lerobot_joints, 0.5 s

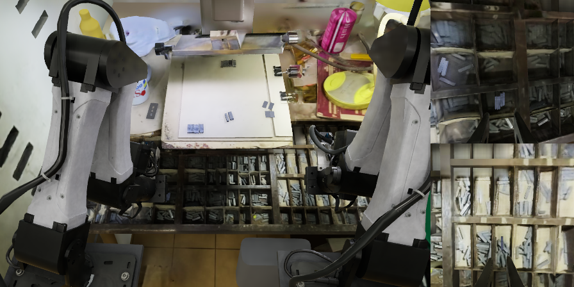R joints -9 137 25 48 -7 -9, 281 -250 -160, 45 6 -89, 5 -100 -4, 13. L joints -13 145 21 62 6 -14, 250 156 -174, 43 -19 -88, -6 -98 19, 25. Camera -88 -20 556, 55 4 -83, 4 -100 -2
{"right_j1.pos": -9.2, "right_j2.pos": 137.4, "right_j3.pos": 24.6, "right_j4.pos": 48.3, "right_j5.pos": -7.0, "right_j6.pos": -9.5, "right_grip.pos": 14, "left_j1.pos": -13.5, "left_j2.pos": 145.4, "left_j3.pos": 20.7, "left_j4.pos": 62.2, "left_j5.pos": 5.7, "left_j6.pos": -14.0, "left_grip.pos": 27}

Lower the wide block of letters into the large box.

{"right_j1.pos": -9.2, "right_j2.pos": 137.4, "right_j3.pos": 24.6, "right_j4.pos": 48.3, "right_j5.pos": -7.0, "right_j6.pos": -9.5, "right_grip.pos": 13, "left_j1.pos": -12.3, "left_j2.pos": 143.5, "left_j3.pos": 19.8, "left_j4.pos": 61.2, "left_j5.pos": 7.3, "left_j6.pos": -12.4, "left_grip.pos": 26}
